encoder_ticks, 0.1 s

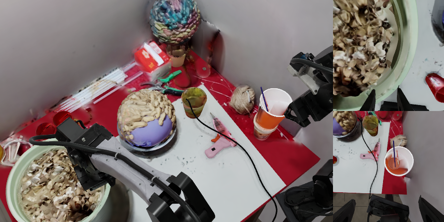R joints 23 55 83 -89 3 5, 162 -171 301, 47 15 -87, 30 -95 0, 91. L joints 27 78 62 -69 2 18, 218 337 141, 11 2 -99, 16 -99 0, 28. Camera -227 327 1138, 49 -19 -85, -36 -93 0
2306,2670,2990,1033,2083,2103,91,2357,2933,2757,1268,2074,2254,28

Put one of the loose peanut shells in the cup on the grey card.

2306,2670,2990,1033,2083,2103,92,2389,2977,2807,1282,2062,2374,28
